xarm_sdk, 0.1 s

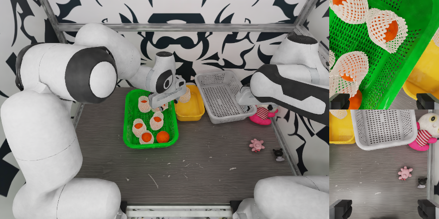R 325 -304 322, -2 -1 -100, 1 -100 1, 78. L 485 35 148, -13 -9 -99, 53 -85 0, 77. Camera -103 67 858, 62 -1 -79, -1 -100 1
right.set_servo_cartesian([325.0, -303.5, 322.4, 179.2, 0.9, 0.5])
right.set_gripper_position(848)
left.set_servo_cartesian([485.3, 34.6, 147.7, 179.9, 9.1, 32.2])
left.set_gripper_position(844)

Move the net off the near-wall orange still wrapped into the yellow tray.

right.set_gripper_position(850)
left.set_servo_cartesian([445.8, 59.7, 152.6, 178.7, 6.6, 27.4])
left.set_gripper_position(849)
